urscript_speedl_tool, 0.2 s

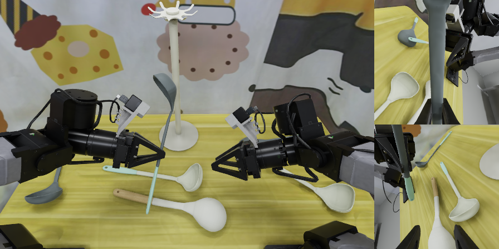R 76 400 238, -90 43 8, 36 62 70, 45. L -63 366 240, 95 32 2, 23 -65 -73, 13. Camera 552, 0 75 67, 100 0 0

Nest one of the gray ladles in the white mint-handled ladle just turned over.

speedl(in_tool([-0.046, 0.111, -0.084, -0.52, -0.26, -0.32]), a=5) # right
rq_move(132) # right
speedl(in_tool([-0.037, -0.044, -0.006, 0.23, -0.53, 0.37]), a=5) # left
rq_move(255) # left
